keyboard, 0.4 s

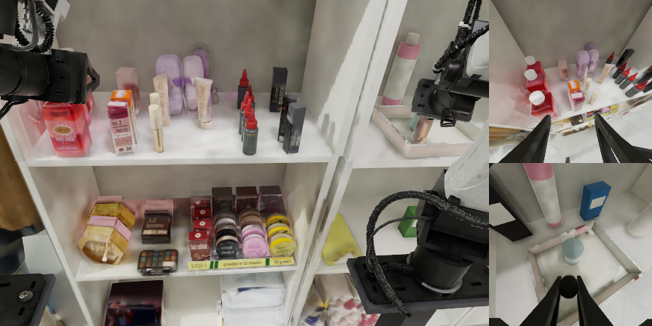R 414 330 650, 26 61 75, 94 0 -33, 22. L -248 229 496, 14 44 89, 99 0 -15, 61. Camera 420, 3 61 79, 100 -5 0

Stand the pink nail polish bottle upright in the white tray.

R> f3 x5
